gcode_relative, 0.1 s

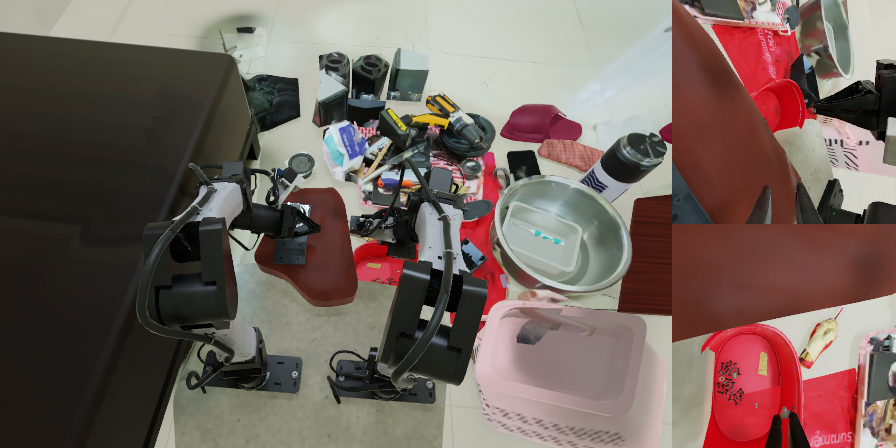R 280 -118 168, 22 41 -89, 97 -2 23, 3. L 282 34 200, 14 -86 -49, -34 -51 79, 13. Camera -96 -40 917, 48 3 -88, 7 -100 0

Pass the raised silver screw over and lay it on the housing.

T1 G91 G1 X1.4 Y18.4 Z-0.6 A3.7 B-1.2 C0.7 S0.6
